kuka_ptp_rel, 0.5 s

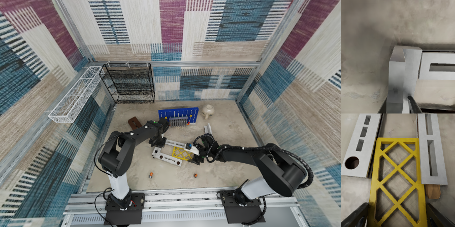R joints 31 91 32 2 -26 -35, 237 -71 18, 17 64 -75, 96 -27 0, 77. L joints -29 109 72 -51 -2 -14, 300 138 29, 3 1 -100, -28 -96 -2, 26. Camera -46 56 799, 63 -1 -77, -3 -100 -1

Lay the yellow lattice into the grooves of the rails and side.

R: PTP_REL {A1 0.08, A2 0.12, A3 0.18, A4 -0.16, A5 0.63, A6 -0.02}
R: GRIP(36.7)
L: PTP_REL {A1 -0.07, A2 -4.19, A3 7.07, A4 -10.18, A5 -0.78, A6 0.84}
L: GRIP(33.8)
